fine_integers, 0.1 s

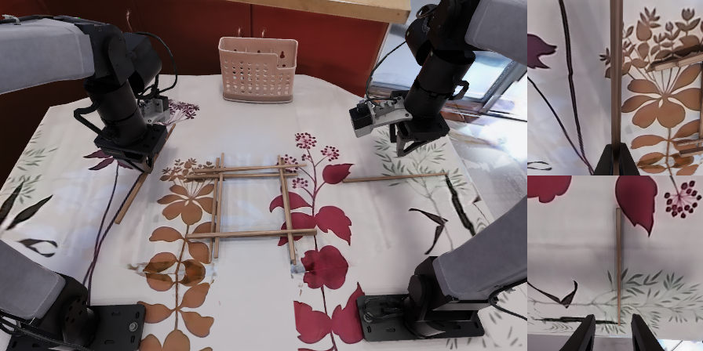R 281 -287 129, 0 -1 -100, 100 3 0, 32. L 265 198 95, -2 0 -100, -25 -97 0, 6. Camera -80 -2 545, 58 -4 -82, -4 -100 2
28146,-28668,12935,21815,22475,-109,3246,26506,19796,9458,-31145,3943,279,642

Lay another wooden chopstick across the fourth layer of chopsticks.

28976,-29983,12254,21491,22910,-100,3300,25725,18751,10359,-31331,1808,9,0
